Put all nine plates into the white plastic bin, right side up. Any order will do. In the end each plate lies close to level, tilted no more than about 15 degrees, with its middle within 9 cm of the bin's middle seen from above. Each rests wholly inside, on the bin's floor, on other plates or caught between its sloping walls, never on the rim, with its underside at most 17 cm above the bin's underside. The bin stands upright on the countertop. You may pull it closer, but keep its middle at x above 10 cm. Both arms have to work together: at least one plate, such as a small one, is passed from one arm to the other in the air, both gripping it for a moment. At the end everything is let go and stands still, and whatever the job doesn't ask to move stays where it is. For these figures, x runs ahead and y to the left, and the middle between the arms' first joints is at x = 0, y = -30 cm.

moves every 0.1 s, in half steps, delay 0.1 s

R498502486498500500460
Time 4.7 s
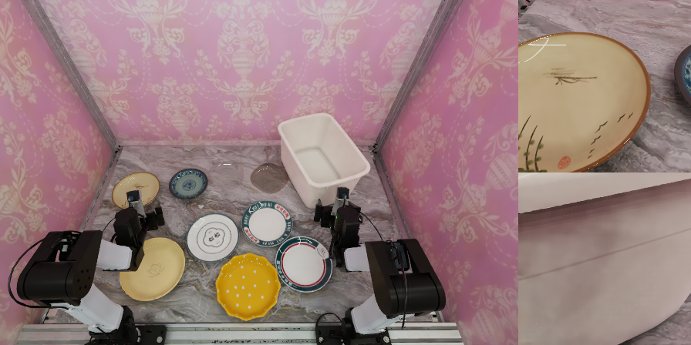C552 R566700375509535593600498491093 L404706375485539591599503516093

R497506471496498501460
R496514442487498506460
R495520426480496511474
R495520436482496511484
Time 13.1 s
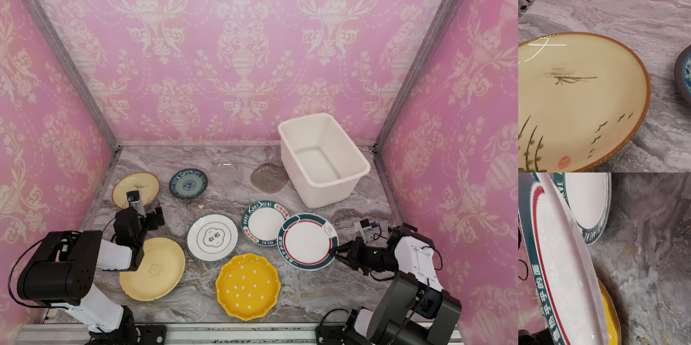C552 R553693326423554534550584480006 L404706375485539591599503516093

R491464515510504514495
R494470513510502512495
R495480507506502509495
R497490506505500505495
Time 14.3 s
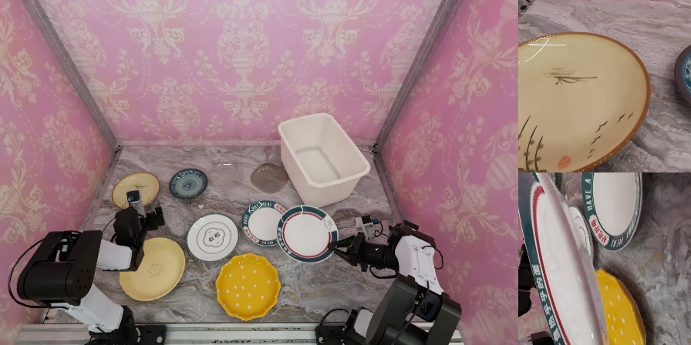C552 R551686329422548541544588481006 L404706375485539591599503516093

R499404575498556502495
R504408590496564499495
R516416606492570497495
R528436621489574494495
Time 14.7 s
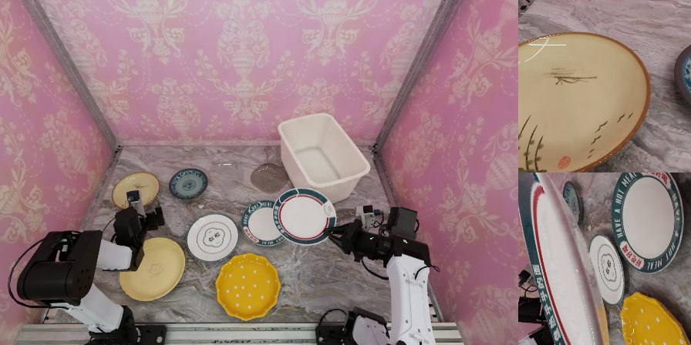C552 R546674335429548552540588473006 L404706375485539591599503516093

R536444630490578490495
R541450635492578486495
R543452637495576485495
R546452640499576484495
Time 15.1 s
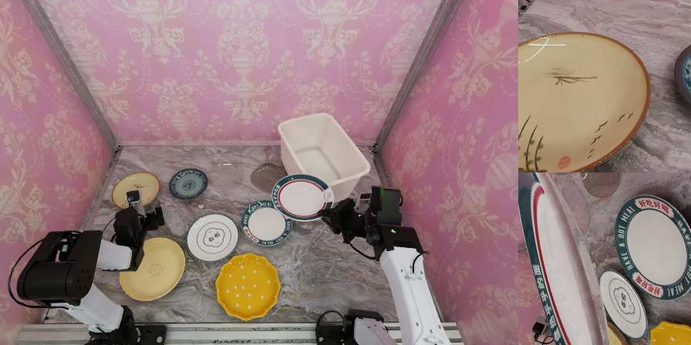C552 R544669347444559558534580451006 L404706375485539591599503516093

R548450641501574482495
R548450641503572482495
R549454637503572480495
R551460627503568480495
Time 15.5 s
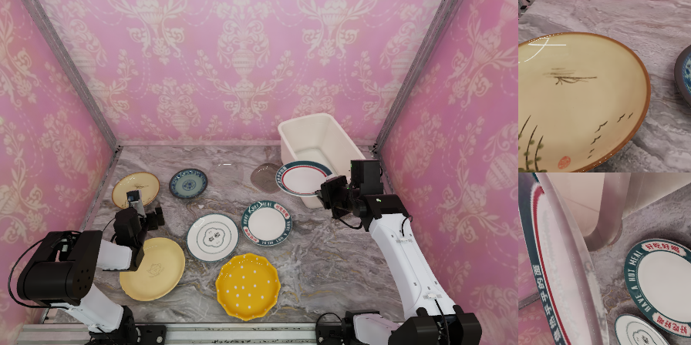C552 R544666362461569561526572436006 L404706375485539591599503516093

R554466619501566480495
R557468614503564480495
R558472610504560478495
R554474607504556478495
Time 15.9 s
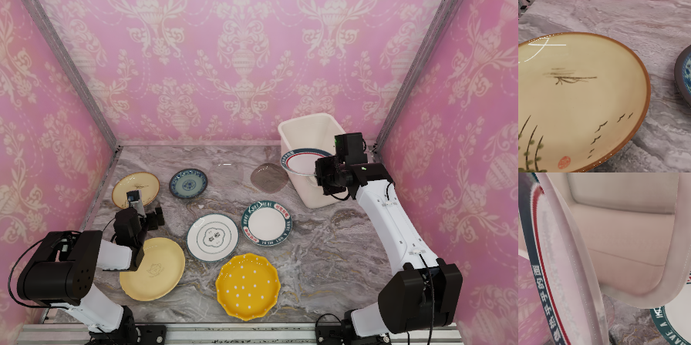C552 R545664377477576561516565426006 L404706375485539591599503516093

R554474607504552478495
R556476611508544479495
R557474614514538480495
R553476591515532482495
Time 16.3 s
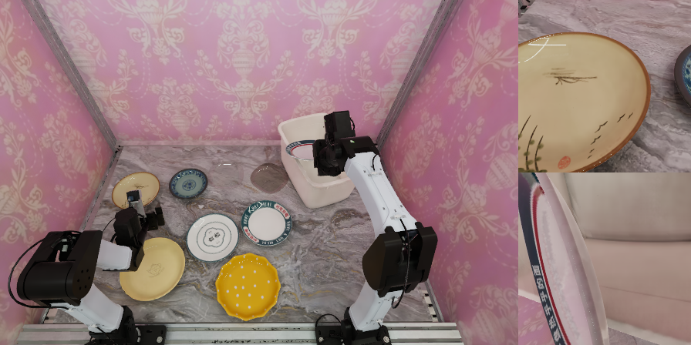C552 R547664391489581558508559420006 L404706375485539591599503516093

R553476593519528483495
R555478601523524486495
R558474608527524486495
R559476606527522486495
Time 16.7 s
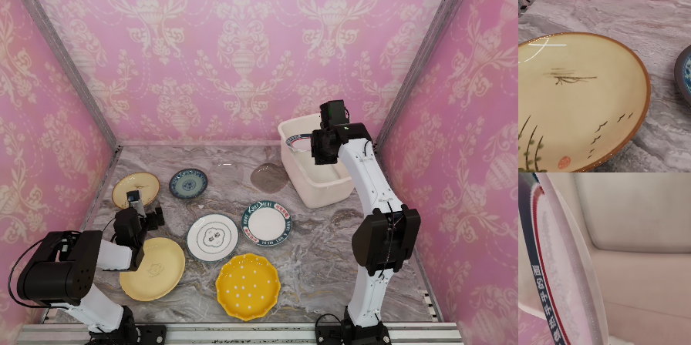C552 R548665403491581558506558419006 L404706375485539591599503516093

R548484584527520486495
R537488565526516488495
R533500555526516488495
R531510554526516488495
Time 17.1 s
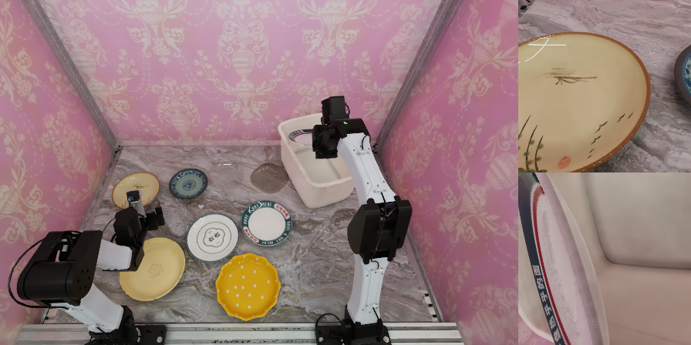C552 R550667408492581558505559419006 L404706374485539591599503516093

R533530555526516488495
R531538556526514488495
R527550552524514490495
R527544554526512490495
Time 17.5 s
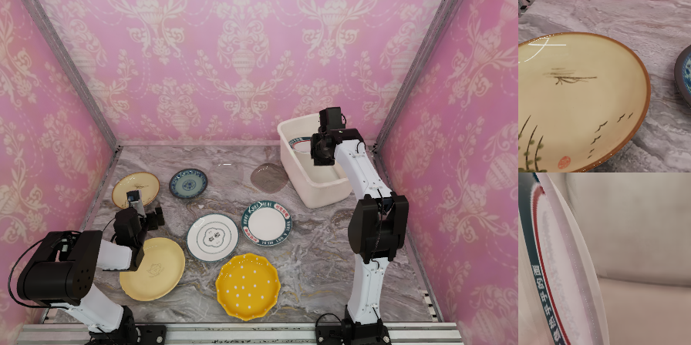C552 R550681409492583556504556417006 L404706374485539591599503516093

R526524557528512489495
R525530555526512488495
R525540555524512488495
R526548551522512488495
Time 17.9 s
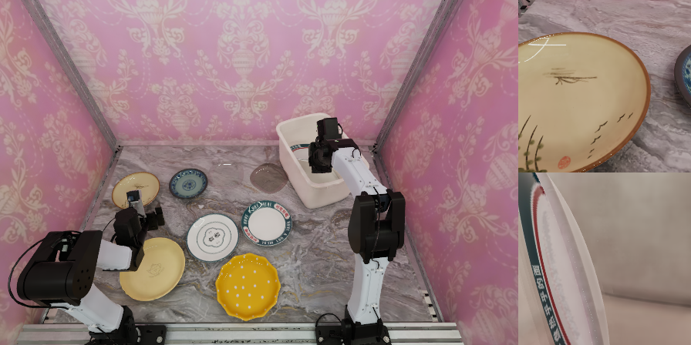C552 R550688409491582556504557418006 L404706374485539591599503516093

R526552547518512489495
R525540545518512489495
R525528545520512489495
R525518545520512489495
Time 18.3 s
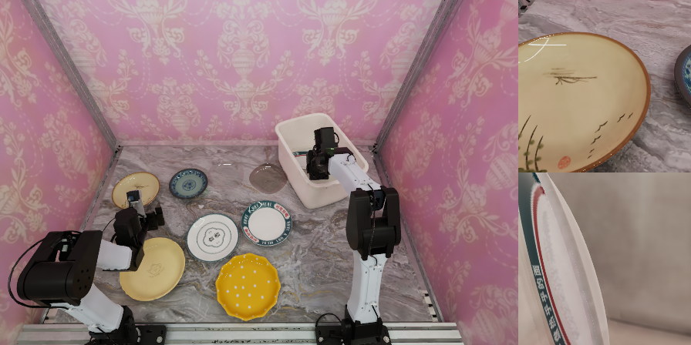C552 R550698410491583554504555417006 L404706374485539591599503516093

R525514543520512487495
R527508541520512487495
R528508537519512487495
R530508536519512487495
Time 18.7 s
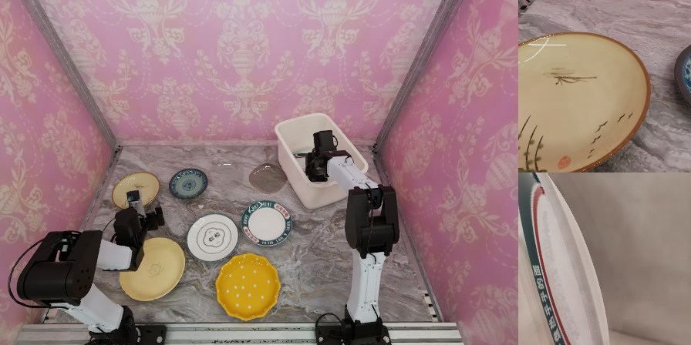C552 R549702411490583555504555417006 L404706374485539591599503516093

R529512533517512487495
R527516531515512486495
R527516529515512486495
R529512530515512486514
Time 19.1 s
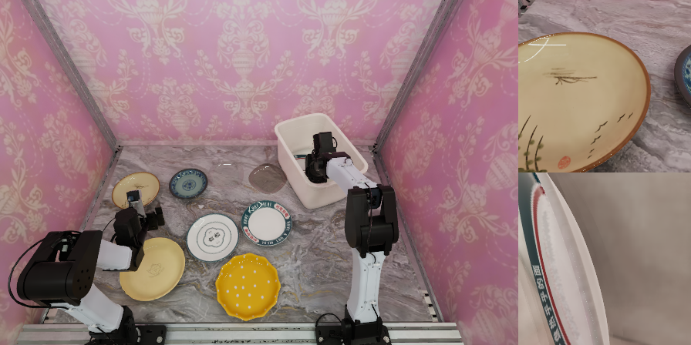C552 R549703411490583554504555417006 L404706374485539591599503516093

R531510530515512486510
R532508528513512486508
R532510526513514486500
R532510526513514486500
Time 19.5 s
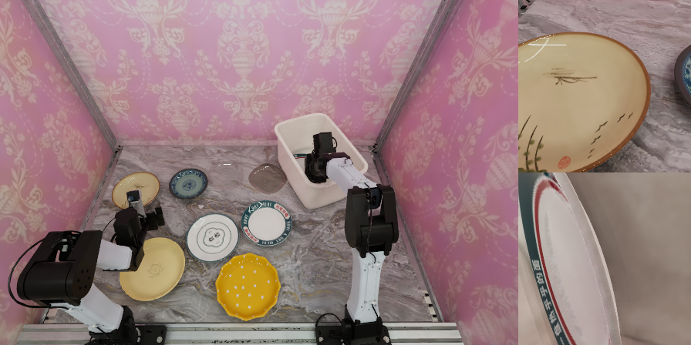C552 R548703411488582555504556417016 L404706374485539591599503516093

R532510526513514486500
R532510524511514486500
R531506520509514485500
R526500515508512487500
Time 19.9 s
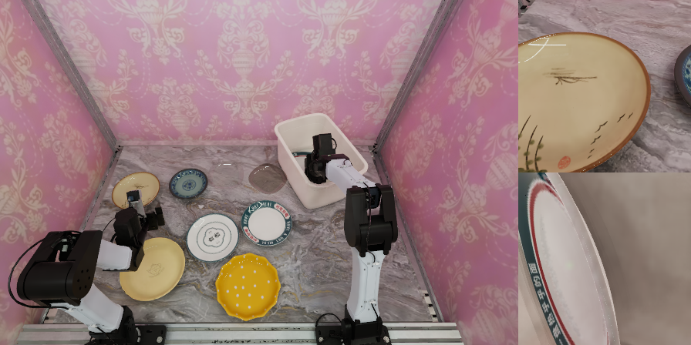C552 R549705413490581557504558418016 L404706374485539591599503516093

R521496510506510491500
R515494507503508494500
R510494504503504496500
R504494503
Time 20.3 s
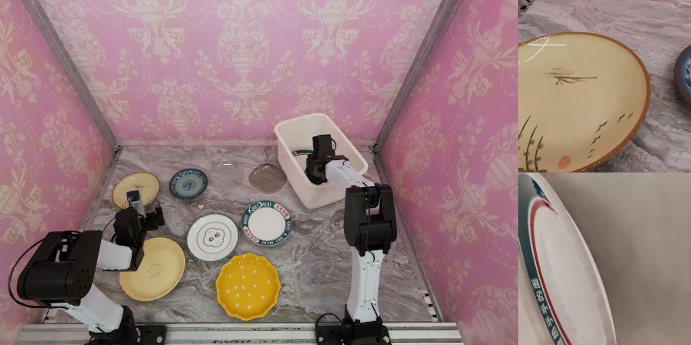C552 R552705414496580559504559420016 L404706374485539591599503516093

R500496502
R498496502
R498496502
R498496502
R498496502
R498496502
R498496502
R498496502
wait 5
R498514487490500500505
R500532478480500500505
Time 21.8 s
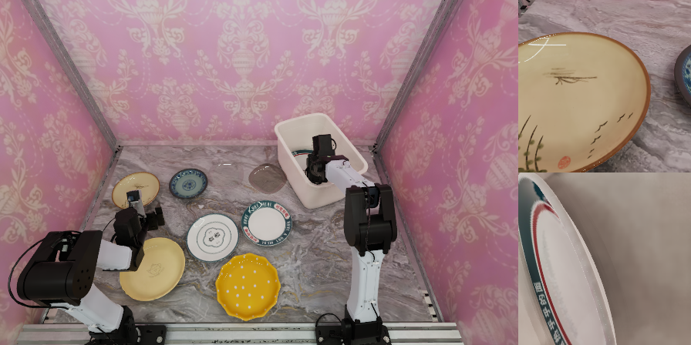C552 R552705414497580560504560420017 L404706374485539591599503516093

R501544470474500499507
R502556464468498498505
R500560464466498498507
R500556465468498498505
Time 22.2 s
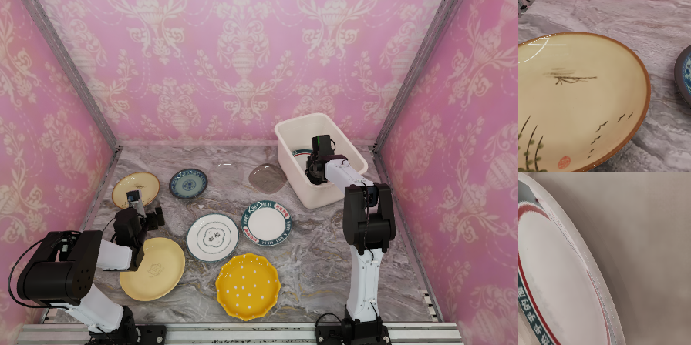C552 R552709412497584555503555416025 L404706374485539591599503516093

R501524474478498498500
R502494478486500498500
R501460480492500499500
R502438476494498499500
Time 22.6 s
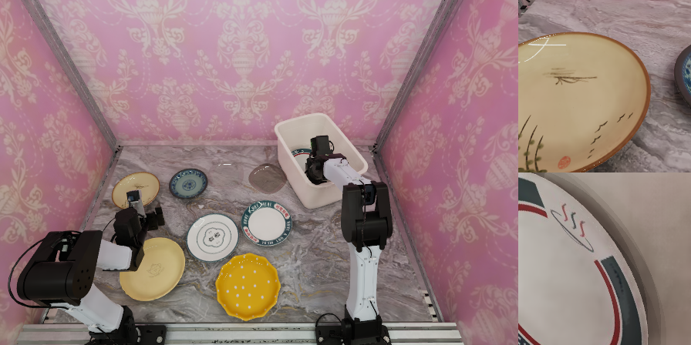C552 R552711412497587550504550414029 L404706374485539591599503516093

R501404470496496499500
R500370467500494500500
R497348461502482502500
R497344449500472502500
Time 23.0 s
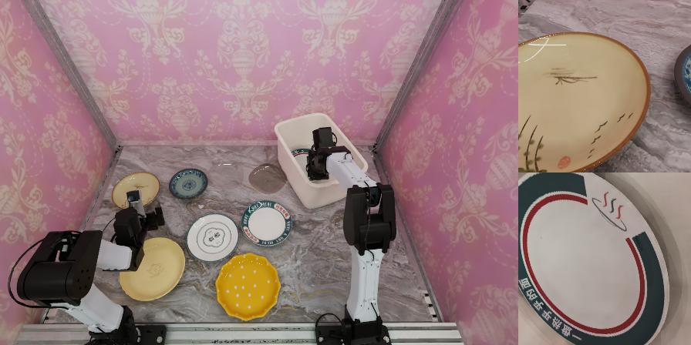C552 R552698412496585553504553415029 L404706374485539591599503516093

R489356423502460502500
R485370402504454503500
R471396375506448503500
R461418363510444504500
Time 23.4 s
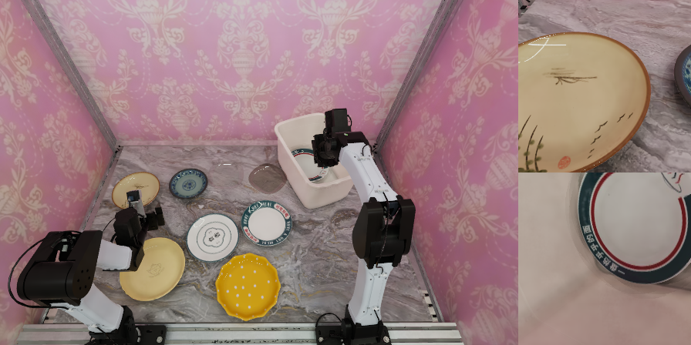C552 R550672406484578560515562423029 L404706374485539591599503516093

R456456366508448503500
R455478385508452503500
R456488401510456504500
R455498407511456504500
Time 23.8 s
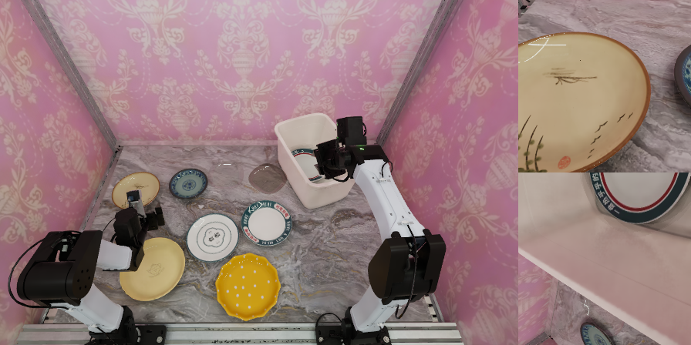C552 R545663387469573561529568433029 L404706374485539591599503516093

R455502407513456504500
R455504409515458505500
R455510411517458505500
R452518412517458505500
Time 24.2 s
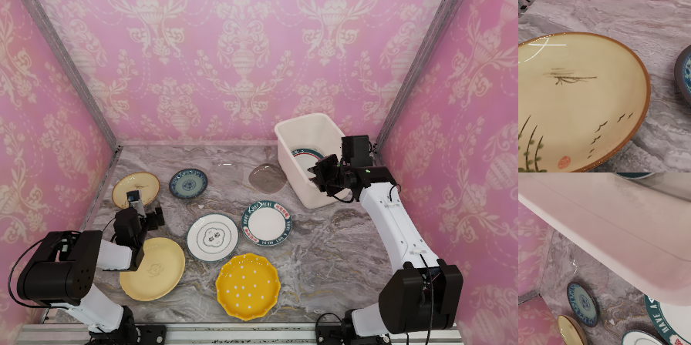C552 R540664374457568559537574444029 L404706374485539591599503516093

R450526412517458505500
R451536420517460505500
R454544425515460505500
R459546434515464505500
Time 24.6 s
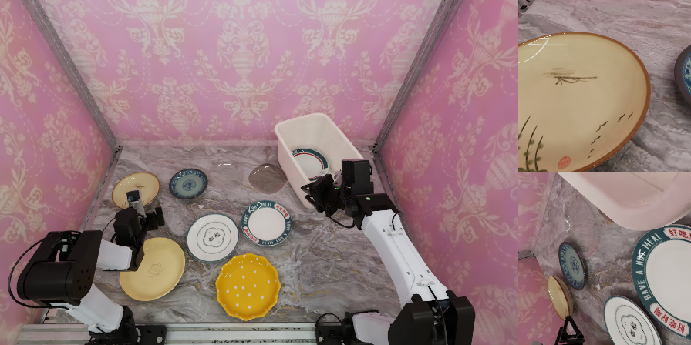C552 R533670359444561556544579458029 L404706374485539591599503516093

R466532451511470504500
R474530463508478503500
R482528473504482503500
R486536473498486500500
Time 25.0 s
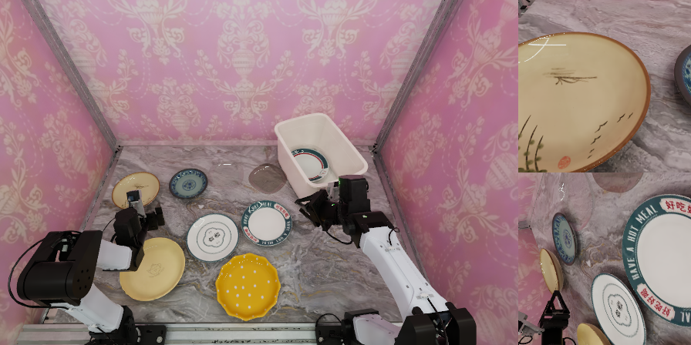C552 R530676354437558552546582465029 L404706374485539591599503516093

R488534474496488499500
R490528476496490499500
R490526476496490499500
R490524476496490499500
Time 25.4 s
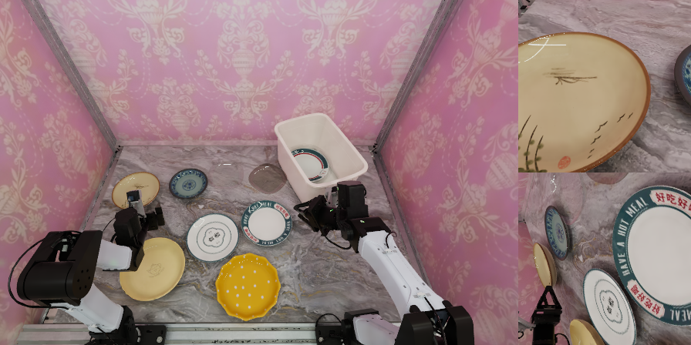C552 R530680353437558551547581465029 L404706374485539591599503516093

R490524476496490499500
R490524476496490499500
R490524476494490501500
R492518478496490501500
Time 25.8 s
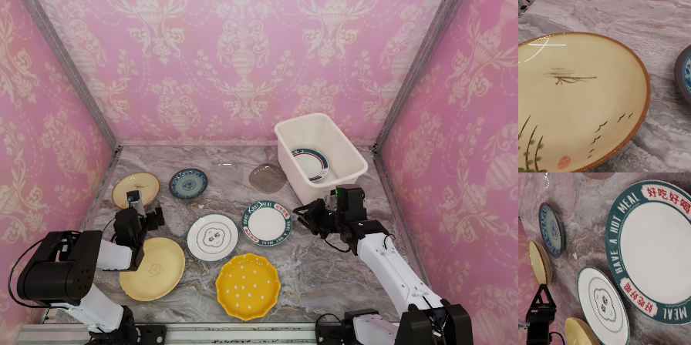C552 R530683352436559550547581465029 L404706374485539591599503516093

R491512480496492499500
R493510483496492499500
R495510483496492499500
R495510483496492499500
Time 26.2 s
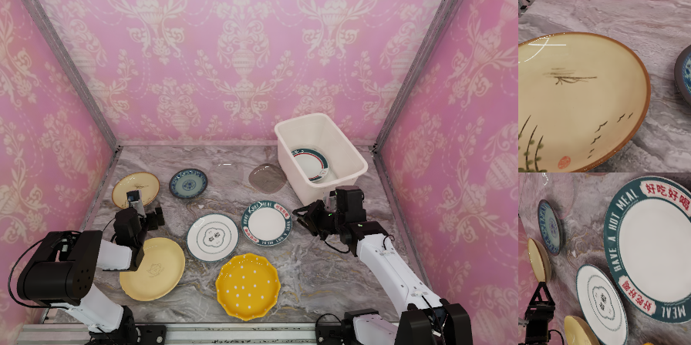C552 R529684351435558549547581465029 L404706374485539591599503516093

R495510483496492499500
R495510483494494499500
R497510485494496499500
R498508489
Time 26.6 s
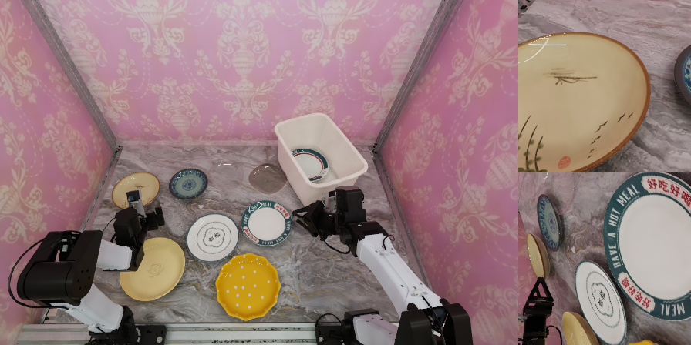C552 R529684350434558548548581467029 L404706374485539591599503516093

R499506492
R499502496
hold
hold
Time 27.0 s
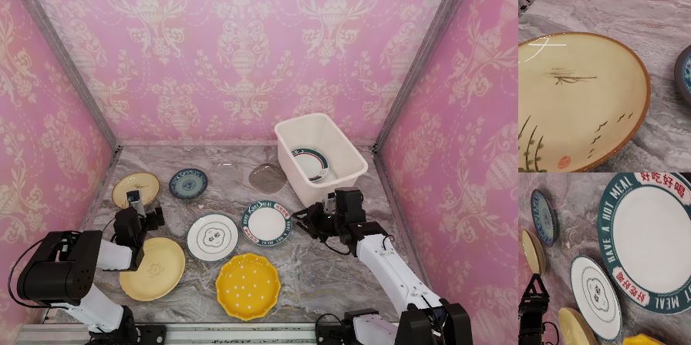C552 R529685349434560546549580465029 L404706374485539591599503516093

hold
hold
R498518514508502501500
R493538527514502502500
R491564529512502502500
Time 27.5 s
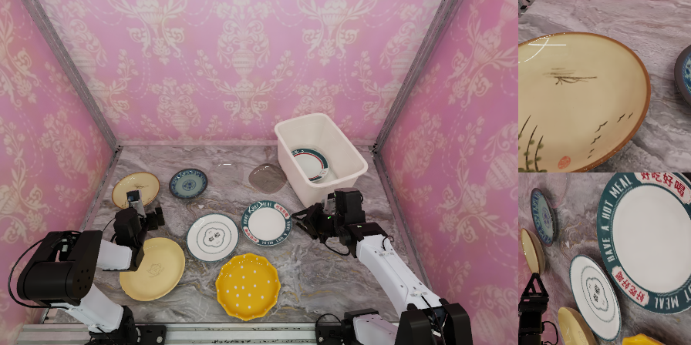C552 R528688349434559546549581467029 L404706374485539591599503516093

R490572533512502502500
R492570533512504502500
R494566533514504502500
R497566530512504502500
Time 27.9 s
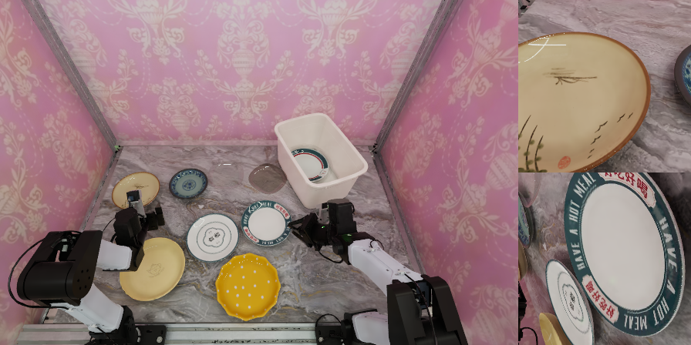C552 R527701349433559544549580467029 L404706374485539591599503516093

R499568526510504502500
R500544522508506501500
R500524520508506501500
R501510518506506501500
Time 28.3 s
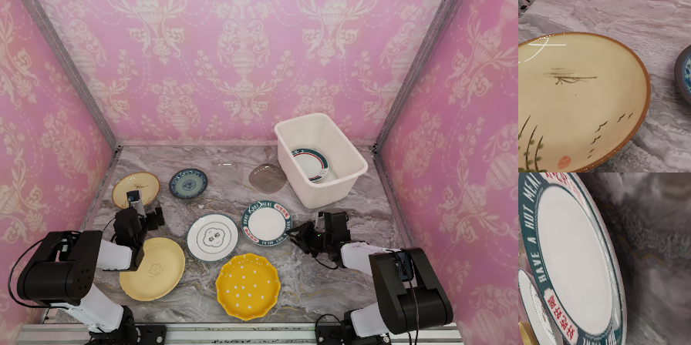C552 R526713349433560544549580466029 L404706374485539591599503516093

R501514516504506501500
R500522510
R500524510
R500522514
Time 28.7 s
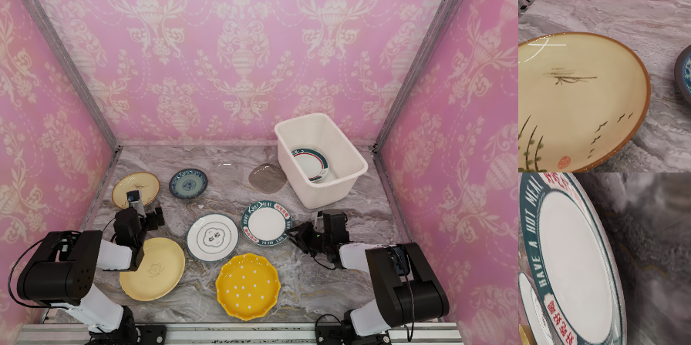C552 R526715350433559545549581467029 L404706374485539591599503516093

R497518516500506500495
R495518515500506500495
R493516517500506500495
R493516519500506500500
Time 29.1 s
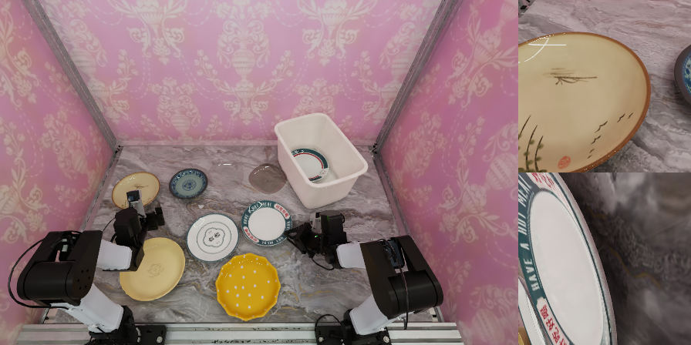C552 R525717351433559545549581467024 L404706374485539591599503516093

R492512521500506500495
R490508525500506498500
R492504525502506498500
R494500525502506500500
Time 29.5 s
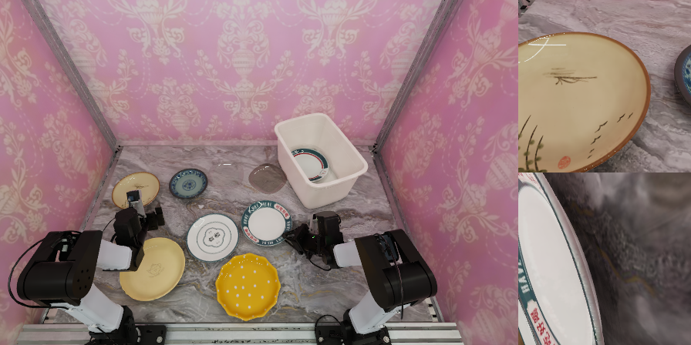C552 R523719351433560544549580466019 L404706374485539591599503516093

R498500524502506500481
R500500522502506500481
R500500520502506498493
R507516507497506495495
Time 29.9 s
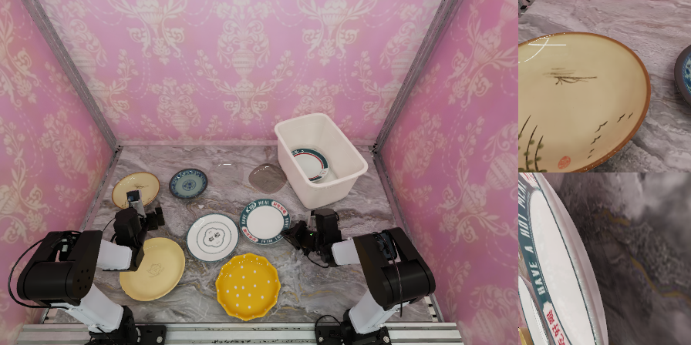C552 R521717353431557545548582469005 L404706374485539591599503516093

R509516508495508495495
R509516506497506495495
R510500504498506500495
R510482502499506504495
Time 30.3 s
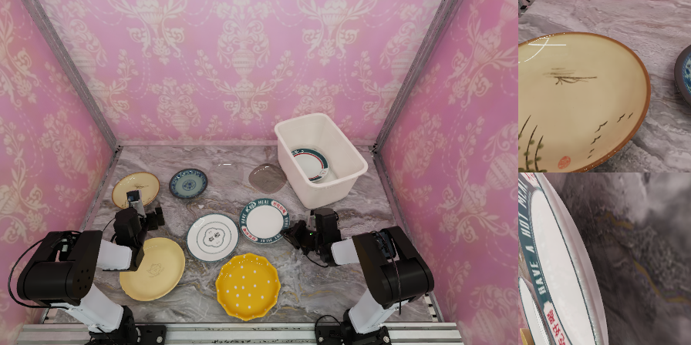C552 R521717353431556545547583469005 L404706374485539591599503516093

R512466500501508508495
R513450498504506511495
R509428495506512509495
R505406495508514510495
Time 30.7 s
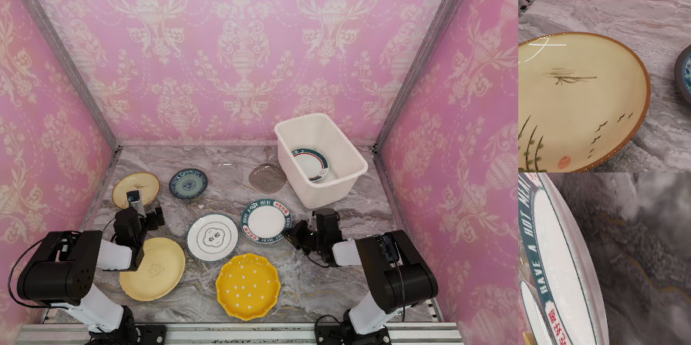C552 R522716352433558546546582465005 L404706374485539591599503516093

R494378497515520509495
R488360500521522508495
R474356508525516508495
R470356519529510511495
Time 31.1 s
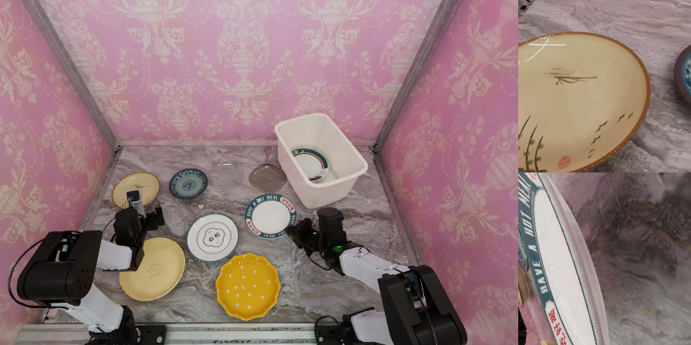C552 R523704350440558554543581461005 L404706374485539591599503516093

R475384528526506513495
R481408525524502512495
R486428520520500512495
R487430518522496514495
